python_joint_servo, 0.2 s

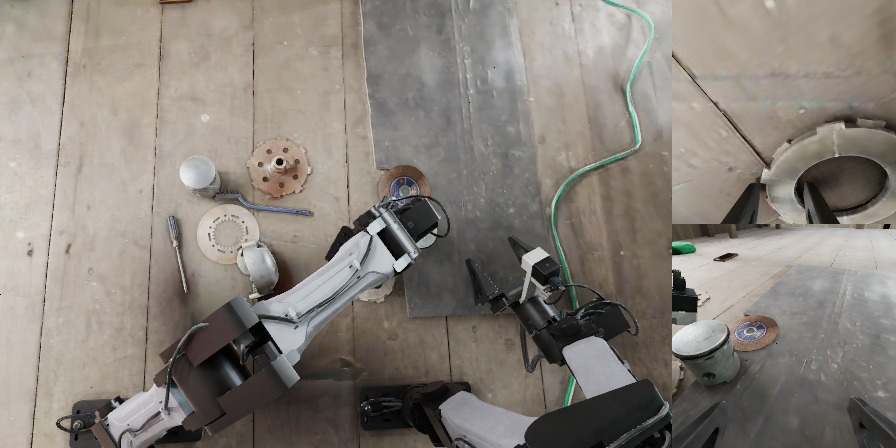R joints -63 94 35 -21 -72 -81, 257 -362 73, 87 40 -29, 42 -91 1, 88. L joints -55 130 102 -62 1 -25, 249 -123 6, -1 1 -100, -50 -87 0, 34. Camera 175 9 768, 19 -13 -97, -2 -99 13
right.servo_j([-1.095, 1.647, 0.609, -0.364, -1.259, -1.413])
right.gripper.move(0.088)
left.servo_j([-0.959, 2.268, 1.785, -1.090, 0.011, -0.440])
left.gripper.move(0.034)

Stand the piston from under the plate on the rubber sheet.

right.gripper.move(0.090)
left.servo_j([-0.958, 2.263, 1.787, -1.099, 0.011, -0.440])
left.gripper.move(0.035)
